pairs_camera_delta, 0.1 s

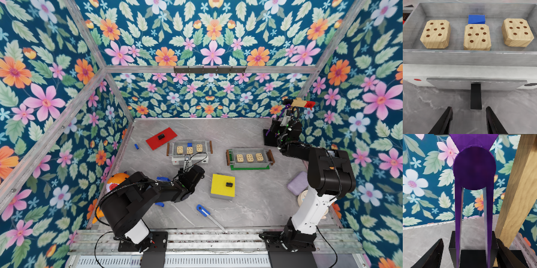R 456 -81 862, 16 -65 74, 99 13 -10, 60. L -70 188 821, -7 -28 96, 100 -5 6, 42. Camera 804, 0 -63 -77

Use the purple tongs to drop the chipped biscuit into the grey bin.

R: position x=+5 y=+0 z=+2 rotation rx=+0.0 ry=+0.3 rz=+0.3 grip=+1 | L: position x=+8 y=+1 z=+16 rotation rx=-1.0 ry=+1.4 rz=+0.9 grip=+1
